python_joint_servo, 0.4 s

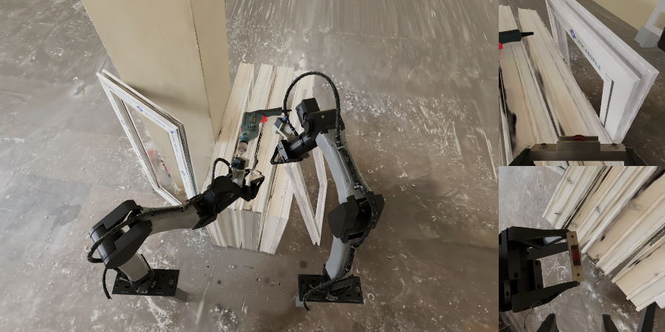R joints 16 111 119 -88 -32 -6, 346 -117 850, 0 56 -83, 43 -75 -50, 32. L joints -49 96 46 35 -7 -18, 332 -45 772, 72 -64 -26, -59 -76 27, 63. Camera -118 -38 1593, 51 1 -86, 3 -100 1
right.servo_j([0.281, 1.932, 2.072, -1.530, -0.563, -0.113])
right.gripper.move(0.032)
left.servo_j([-0.860, 1.682, 0.808, 0.610, -0.127, -0.318])
left.gripper.move(0.063)

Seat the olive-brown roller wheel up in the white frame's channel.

right.servo_j([0.306, 1.943, 2.045, -1.491, -0.604, -0.095])
left.servo_j([-0.816, 1.714, 0.807, 0.796, 0.060, -0.240])
left.gripper.move(0.053)
